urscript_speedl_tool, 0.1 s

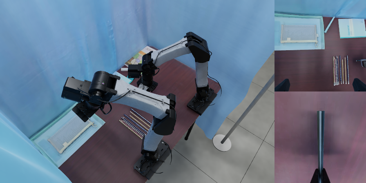R 44 944 704, 1 100 0, -81 1 59, 6. L -190 668 443, -30 85 43, 66 -14 74, 94. Camera 1005, -1 80 60, 100 1 0

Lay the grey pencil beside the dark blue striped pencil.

speedl(in_tool([0.097, -0.094, -0.007, 0.02, 0.00, 1.44]), a=5) # right
rq_move(255) # right
speedl(in_tool([0.000, 0.000, 0.000, 0.00, 0.00, 0.00]), a=5) # left
rq_move(0) # left
